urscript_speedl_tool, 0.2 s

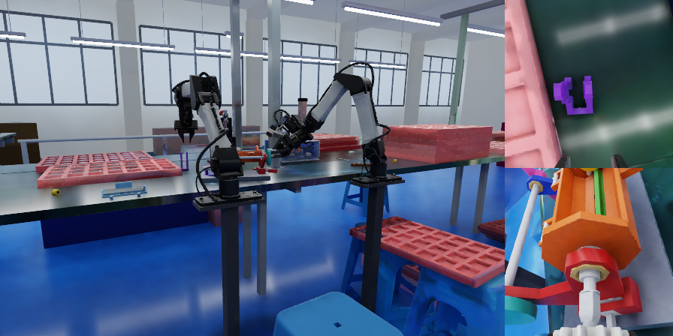R 85 188 1354, -82 41 -40, -13 55 83, 39. L -304 140 1464, -10 87 49, 98 0 20, 25. Camera 288, 0 18 98, 100 0 0

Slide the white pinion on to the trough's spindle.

speedl(in_tool([0.022, 0.002, 0.026, 0.01, 0.03, -0.02]), a=5) # right
rq_move(255) # right
speedl(in_tool([0.000, 0.000, 0.000, 0.00, 0.00, 0.00]), a=5) # left
rq_move(187) # left
